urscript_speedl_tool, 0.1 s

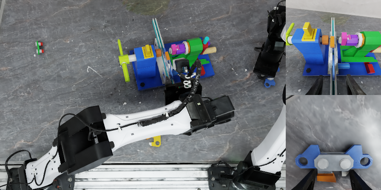R 441 798 365, 23 97 -10, -43 1 -90, 58. L 103 686 282, -18 51 84, 98 -1 21, 40. Camera 815, 1 95 32, 100 -1 0

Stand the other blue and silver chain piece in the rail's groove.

speedl(in_tool([0.000, 0.000, 0.000, 0.00, 0.00, 0.00]), a=5) # right
rq_move(101) # right
speedl(in_tool([0.000, 0.000, 0.000, 0.00, 0.00, 0.00]), a=5) # left
rq_move(145) # left
